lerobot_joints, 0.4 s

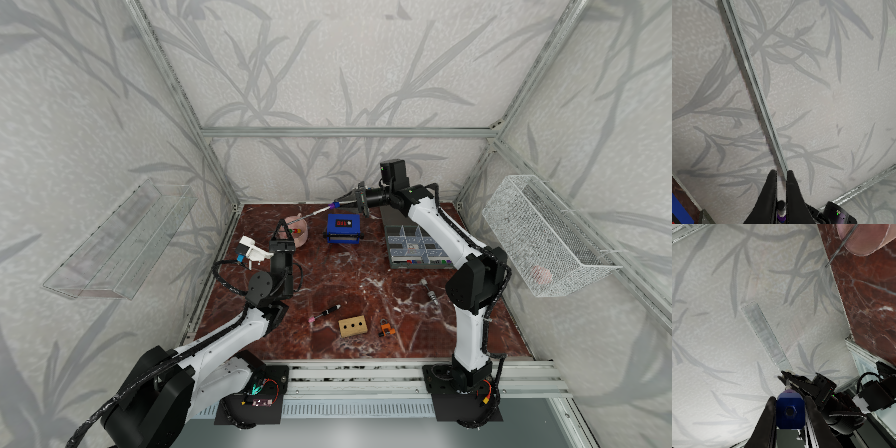R joints 25 121 120 -30 -61 88, 428 49 320, 2 97 -24, -44 -21 -87, 17. L joints -31 66 26 66 -33 -61, 335 209 336, 93 7 36, -32 -27 91, 5. Camera -45 55 798, 63 1 -77, 0 -100 -1
{"right_j1.pos": 24.5, "right_j2.pos": 121.2, "right_j3.pos": 120.4, "right_j4.pos": -30.4, "right_j5.pos": -60.7, "right_j6.pos": 88.2, "right_grip.pos": 19, "left_j1.pos": -31.1, "left_j2.pos": 66.1, "left_j3.pos": 25.5, "left_j4.pos": 66.2, "left_j5.pos": -33.1, "left_j6.pos": -60.7, "left_grip.pos": 6}

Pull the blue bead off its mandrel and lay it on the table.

{"right_j1.pos": 22.6, "right_j2.pos": 122.5, "right_j3.pos": 123.1, "right_j4.pos": -33.6, "right_j5.pos": -63.0, "right_j6.pos": 85.9, "right_grip.pos": 0, "left_j1.pos": -31.2, "left_j2.pos": 65.9, "left_j3.pos": 25.4, "left_j4.pos": 65.9, "left_j5.pos": -33.2, "left_j6.pos": -60.6, "left_grip.pos": 0}
